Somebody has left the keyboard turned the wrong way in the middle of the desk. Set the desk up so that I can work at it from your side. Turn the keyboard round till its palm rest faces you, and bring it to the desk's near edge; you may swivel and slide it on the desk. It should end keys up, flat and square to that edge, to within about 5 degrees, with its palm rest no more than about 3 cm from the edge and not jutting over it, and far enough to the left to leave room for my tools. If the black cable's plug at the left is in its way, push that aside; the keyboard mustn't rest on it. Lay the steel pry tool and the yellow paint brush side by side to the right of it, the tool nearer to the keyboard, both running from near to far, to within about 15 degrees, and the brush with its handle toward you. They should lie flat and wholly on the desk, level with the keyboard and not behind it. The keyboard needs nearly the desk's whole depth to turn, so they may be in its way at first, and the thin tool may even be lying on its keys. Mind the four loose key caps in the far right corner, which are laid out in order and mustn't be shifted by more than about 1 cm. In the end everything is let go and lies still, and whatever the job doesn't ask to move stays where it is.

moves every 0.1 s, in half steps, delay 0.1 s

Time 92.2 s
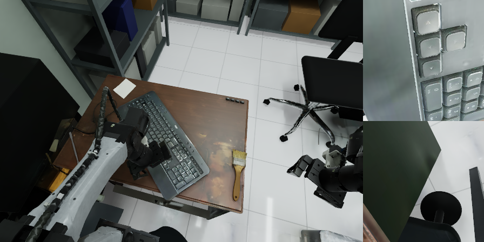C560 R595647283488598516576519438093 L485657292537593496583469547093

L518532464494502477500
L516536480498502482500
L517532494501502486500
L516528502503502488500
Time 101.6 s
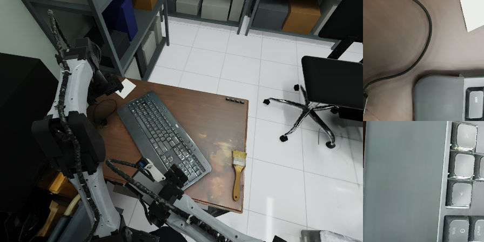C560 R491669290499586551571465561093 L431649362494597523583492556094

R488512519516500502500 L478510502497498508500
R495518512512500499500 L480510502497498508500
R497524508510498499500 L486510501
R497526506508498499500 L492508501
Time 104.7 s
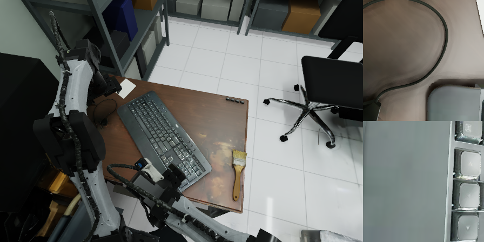C560 R489672294497581559571460558093 L428651362489597521582497557094

R541498514494498497500
R547496515494498495500
R553496516493498493500
R564494519495500489500
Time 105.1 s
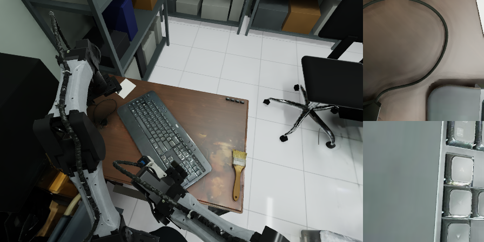C560 R490672296492582557570464561093 L428651362489597521582497557094

R576492522496502485500
R586490527498504484500
R591488530498504480500
R593488532500506478500
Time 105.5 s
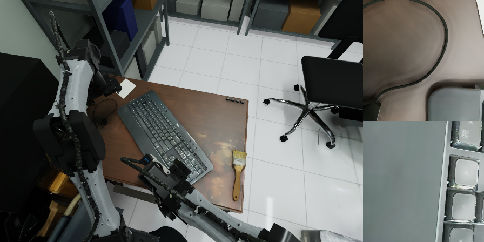C560 R492673297489583554569468565093 L428651362489597521582497557094

R593486532500506478500
R591486534502506480500
R592484538504508480500
R592484542504510480500
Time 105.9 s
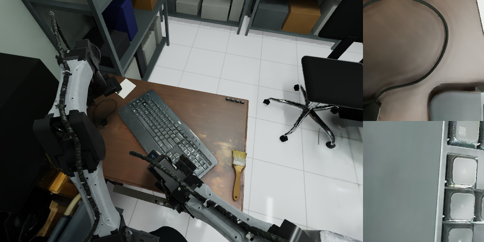C560 R498673300488585551567469567093 L429651362490597521582497557094

R588482544506510481500
R562482521506512481500
R536482498508512483500
R516480486510512485500 L527500511505500511500
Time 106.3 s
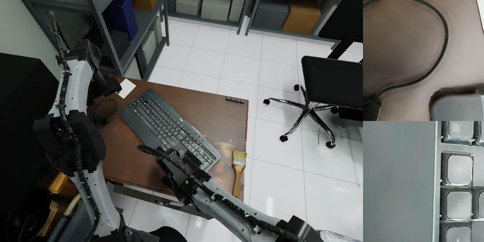C560 R501673302489585551566468568093 L429651362490597521582497557094

R500478478509514487500 L556502520510498521500
R496480477507512491500 L566504523513496528500
R492460479502510496500 L583506533517496534500
R490440483500506500500 L574508538518492538500
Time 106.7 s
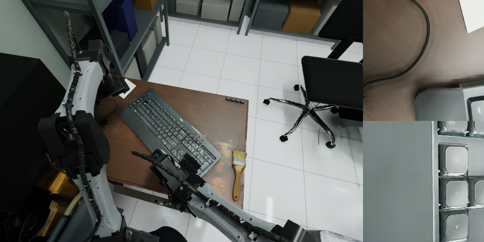C560 R501672300498583555567460563093 L439651363482595525584502555094

R489430487 L555510534518488538500
R496410496499510510500 L551510534520486540500
R502390502502516518500 L555512532520486542500
R501382508503518524500 L549514529518486540500
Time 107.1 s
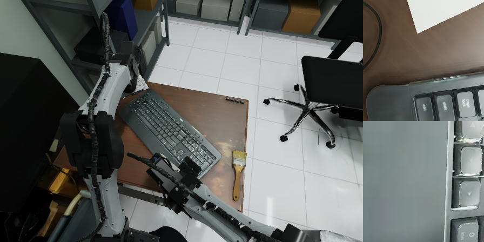C560 R504670296505587549565460565093 L451651368466588532582510557093

R513390507501524530492 L557520530518488540500
R529406509499530532492 L559532530516486542500
R533422510497530532495 L551538532514486540500
R533432508495532532495 L555540532514486542500
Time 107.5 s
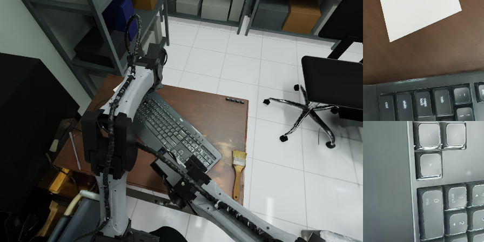C560 R510664296506590543574467559086 L463651373452579539578518560093

R534436506494532534495 L559536528515486544500
R530438505497532532500 L552532524513488544500
R540440504495536532494 L539556512504488539500
R548442501493540531494 L524578503496486534500
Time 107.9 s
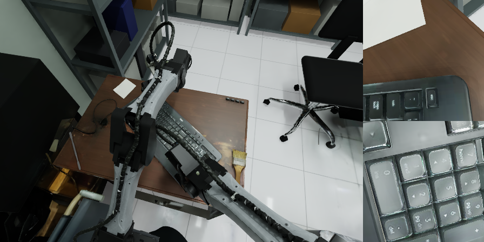C560 R517663296506593536583475551081 L474653378442568545574522563093

R559446498489544531492 L501588494489486527500
R564448499489546531495 L482592484484486522500
R563450497487546529492 L474582475482490520500
R561450494487546527495 L476568477484492516500
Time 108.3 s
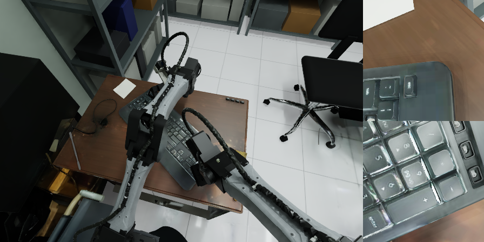C560 R531663296506597523594487531070 L477663378435565539569529566093

R561450494488546523492 L478554484488492515500
R559448498490546521495 L480550484488494515500
R558446504492548519492 L481548486488496515500
R557446508492548517495 L483540488490496515500
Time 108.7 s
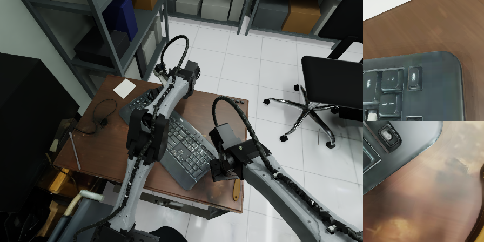C560 R544663294506599509599494509061 L476665377434565537568531566093

R553458510492544515492 L485538490493496513500
R546470507493540511495 L485538490493496513500
R534482506493532509500 L487534491493498511500
R517478506499524508500 L491520493495500508500
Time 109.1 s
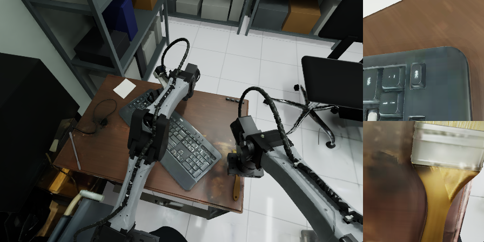C560 R554663293504600499599495490054 L475669377431564535566535566093

R507478513505518509500 L494506495
R500478516509514509500
R498484518509512507500 L500496504
R498490518509510507500 L502496502
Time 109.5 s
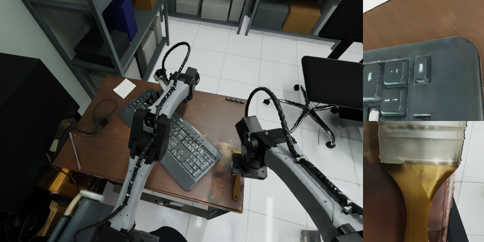C560 R556665292504600496599496484054 L474670376430563534565538566093

R498492518509510507500 L502496502
R498492516509510507500 L502496500
R498492518512510505500 L502492502
R496488518512508505500 L502494502
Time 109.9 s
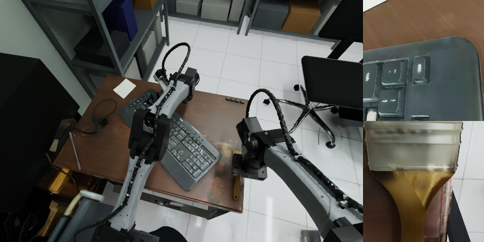C560 R557667292503600495598496483054 L474671376430563534565538566093

R496484520512508505500 L502492502
R496478520512508505500 L502492500
R496476520512508505500 L502492500
R494474517512508505500 L502492500
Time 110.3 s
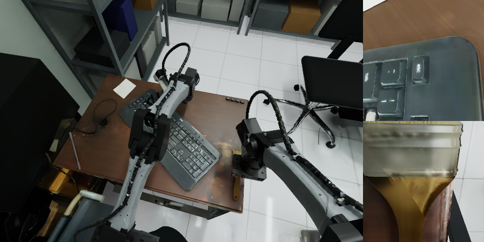C560 R557668292503600494598496482054 L474671376430563534565538566093

R494474517513506505500 L502492500
R494476517512506505500 L502492500
R496476518512504505500 L502492500
R497476514510502503500 L502492500
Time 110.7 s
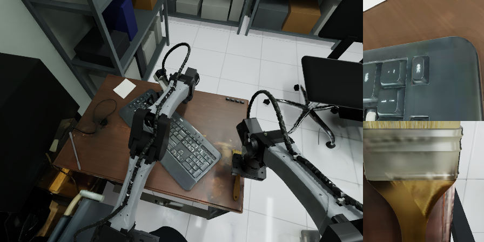C560 R557668293502600495598497480054 L474671376430562534565538566093

R497478512510500503500 L502494500
R497482510508500501500 L502496500
R497492506
hold
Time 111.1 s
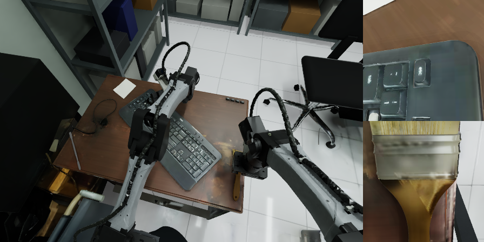C560 R557665294501600500598499479054 L474670376430562534565537566093

hold
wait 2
L499502494
L495502489
L491502487
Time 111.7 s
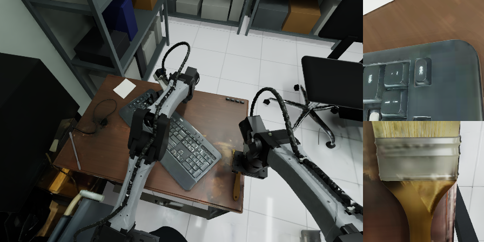C560 R556665295501600500598500478054 L473670375430563534565538566093

L489498491
L485496492502496496500
L479496494501492494500
L471496489497488492500
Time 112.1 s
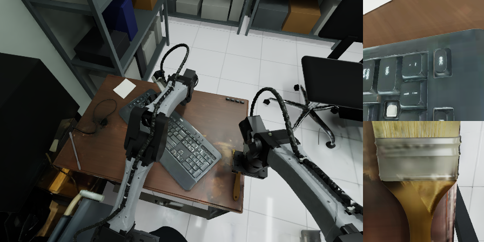C560 R556665295501600500598500478054 L472669373430563533565538566093

L462494482495484493500
L447494470491480493500
L434492461487478495500
L423492452484476496500
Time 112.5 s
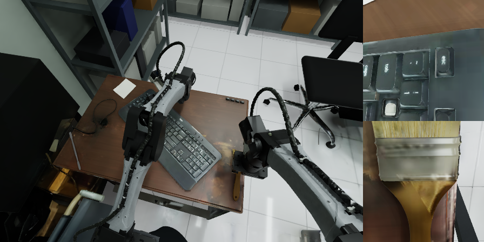C560 R556665295501600500598500478054 L470669372433568530565533569093

L419494445482474498500
L422498441482474500500
L428500438482474500500
L429506432480476500500
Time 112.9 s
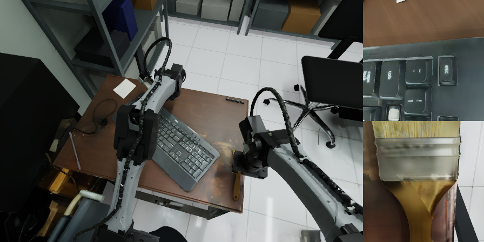C560 R556665295501600500598500478054 L462668368434572522559531575093

L429508428478476500500
L430512424478476502500
L442514436484476498500
L453518435486478499500
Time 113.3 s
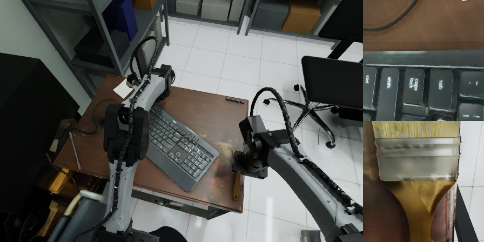C560 R556665295501600500598500478054 L453667360433573510551536578093

L456518439488478497500
L453518433486478497500
L444518424482478498500
L449520428484478496500
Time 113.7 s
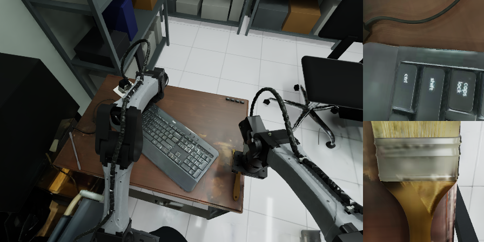C560 R556665295501600500598499478054 L448667355434575505545535582093

L463518434488482497500
L465516432488484499500
L456518421484482500500
L451518414480480502500
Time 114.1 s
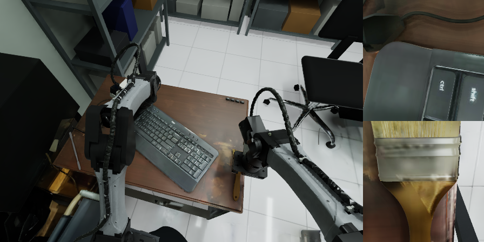C560 R556665295501600500598499478054 L443667347436577500539532586093

L454520419482480500500
L464520424484482500500
L472520427486484499500
L475518433482488500500
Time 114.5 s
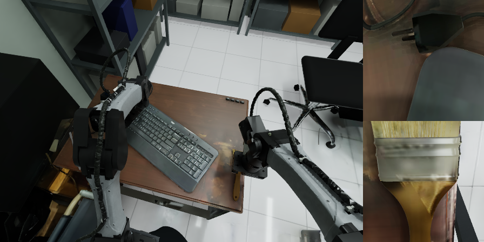C560 R556665295501600500598499478054 L438667341436577496533532589093

L474518427478490502500
L482518440484494500500
L490516443486498501500
L491516455488498499500
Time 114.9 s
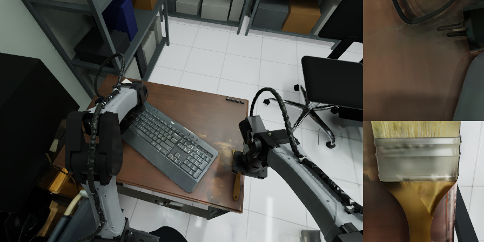C560 R556665295501600500598499478054 L435668333436576491529536589093

L494514477492498499500
L498514496494498499500
L501514506494498499500
L503514510494500499500
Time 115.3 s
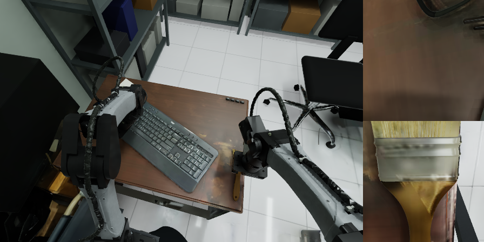C560 R556665295501600500598499478054 L434668330436576489529537588093

L504514515492500499500
L503522506490500499500
L502526498486500501500
L503526490486500501500
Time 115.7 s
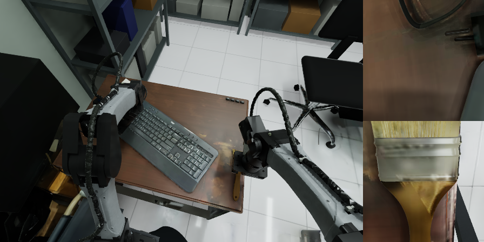C560 R556665295501600500598499478054 L434666333436577491529534589093

L503526492488500499500
L503524492488500499500
L503524492488500499500
L503522492490500499500
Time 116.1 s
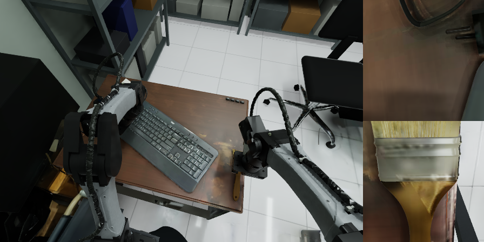C560 R556665295501600500598499478054 L434667333436576490529536589093

L503514494492500499500
L503514494
L503514494
L503514494
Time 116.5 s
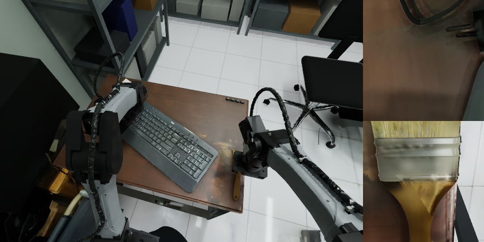C560 R556665295501600500598499478054 L434667333436576488529538588093

L503514494
L503514494
L503514494
L503514494
L503514494
L503514494
R500526502500502500486 L503486494
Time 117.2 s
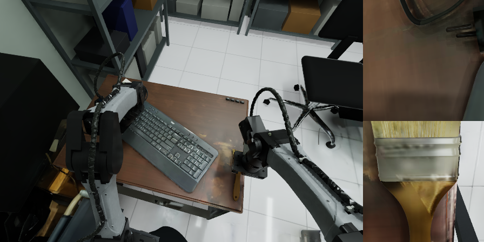C560 R556665295501600500598499478054 L434667333436576488529538588093

R498550504500502500486 L503458494
R498564502498504500486 L511434507498502498500
R498564498498504500493 L520412522504508498500
R498542504 L520418524506508501500
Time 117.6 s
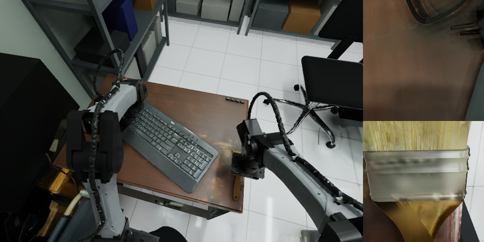C560 R556673295501600498597499477034 L435662335437577487529539587093

R498528504 L532442536506514501500
R498524504 L543462547506518503500
R500526498 L550472560510522503500
R500522496 L553480566510524503500
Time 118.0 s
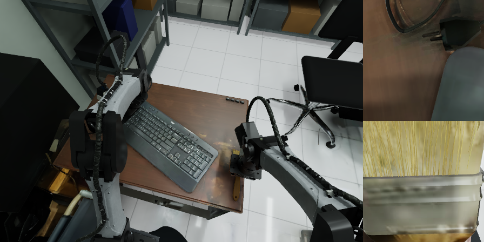C560 R556677296501600500597500477034 L442658342437577494536536586093

R501516494 L551478570512524503500
R501508494 L547474573516522504500
R501508494498500500465 L548472576517522506500
R501508492498500500465 L548472580517524508500
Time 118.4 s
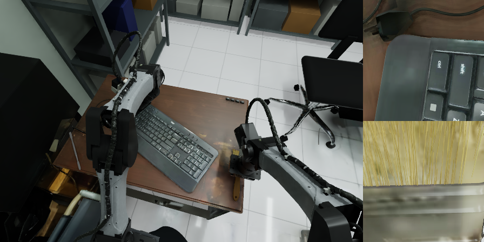C560 R556678296500600501597500477028 L450659351437578503546534582093

R501508492498500500472 L548470581519524510500
R501508492498500500472 L546476581517524512500
R501508490496500500472 L545480583517522512500
R501508490 L536480574517520512500
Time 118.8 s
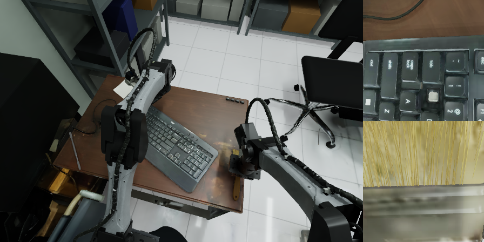C560 R556678296500600501597500477028 L459660363438577514555531578093

R501508490 L521500550509512511500
R501508490 L507518529503506510500
R497498492 L494522517499500510500
R493488491 L489524507497498510500
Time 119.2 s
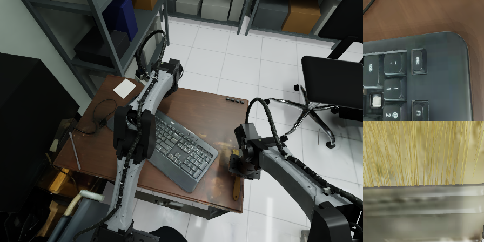C560 R556678296500600501597500477028 L463667367437576516558533574093

R485490492498496500490 L486512502497496508500
R475490493498494500490 L486502501499496506500
R475498493498494500490 L487486505506496505500
R478504496 L487484505506498505500
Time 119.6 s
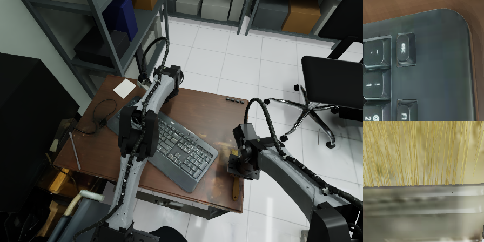C560 R554678296501600500598499479028 L463672366436576512558538572093

R490504499 L487484505506498505500
R492504497 L487484505506498505500
R492504497498498500514 L487484505506498505500
R492504499498498500510 L487484505506498505500
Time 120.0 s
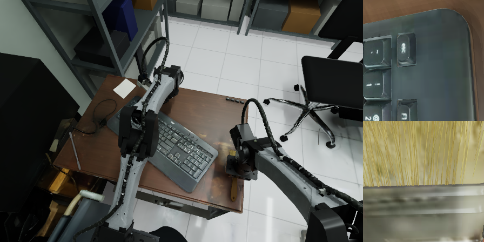C560 R554678295501600500598499478028 L463672366436576512558538572093

R492504499498498500509 L487484505506498505500
R492504499 L489484505506498503500
R492504499 L491486505506498503500
R492504499 L496486504
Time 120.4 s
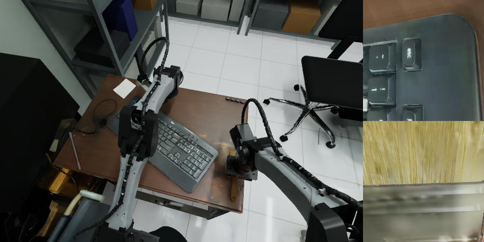C560 R554677295502600500598498479038 L461672366434574511556539573093

R494480499 L500486504
R496454500 L502488502
R498424498 L504488502
R504398502 L504488502
